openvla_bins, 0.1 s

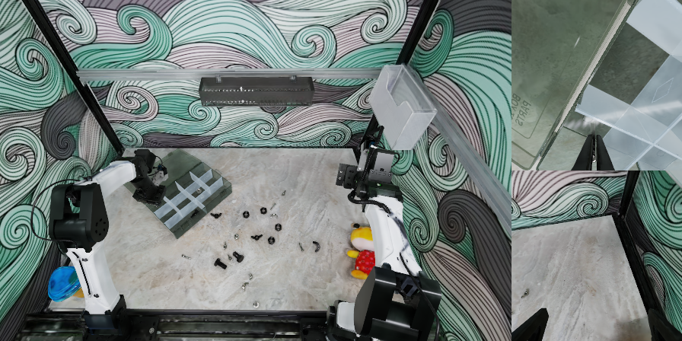R 325 12 799, 16 -17 97, 98 15 -14, 92. L -376 124 965, 3 57 82, 98 14 -14, 4. Camera 866, -1 -64 -76

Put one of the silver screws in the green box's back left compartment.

128 128 128 128 128 128 255 128 129 130 128 128 128 0
